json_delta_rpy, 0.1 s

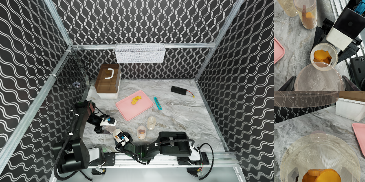R 137 187 73, 69 67 -25, 70 -72 0, 63. L 156 226 172, -11 -63 -77, -98 18 0, 64. Camera -120 53 893, 63 0 -78, -1 -100 -1

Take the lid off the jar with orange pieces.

{"right": {"grip": 0.53}, "left": {"position": {"x": 3.9, "y": 6.5, "z": 1.6}, "rotation": {"roll": 0.4, "pitch": 0.1, "yaw": 3.8}, "grip": 0.56}}
